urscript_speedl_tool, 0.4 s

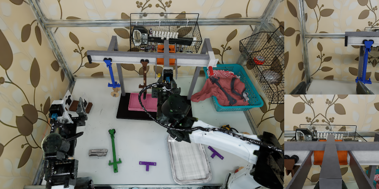R 84 469 472, 9 -14 99, 100 0 -9, 22. L -277 500 371, -8 -20 98, 100 1 9, 68. Camera 881, -2 78 62, 100 2 0

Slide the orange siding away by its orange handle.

speedl(in_tool([0.003, 0.002, -0.027, -0.01, 0.01, 0.01]), a=5) # right
rq_move(140) # right
speedl(in_tool([0.000, 0.000, 0.000, 0.00, 0.00, 0.00]), a=5) # left
rq_move(71) # left
